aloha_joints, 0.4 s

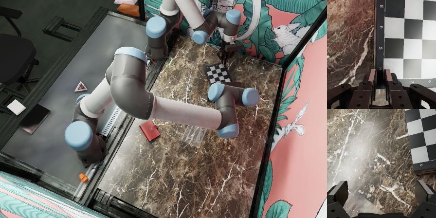R joints -214 -54 75 -94 -64 -100, 478 124 118, -44 28 -85, 80 55 -23, 79. L joints -127 -87 134 -146 -99 44, 431 426 79, 13 -17 -98, -77 -64 0, 11. Camera 488 -523 1135, -20 42 -89, 90 44 0
[-2.217, -1.525, 2.344, -2.546, -1.720, 0.762, 0.13, -3.733, -0.935, 1.317, -1.645, -1.110, -1.743, 0.93]

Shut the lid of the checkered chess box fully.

[-2.217, -1.501, 2.350, -2.574, -1.719, 0.761, 0.13, -3.751, -1.016, 1.433, -1.665, -1.124, -1.805, 0.94]
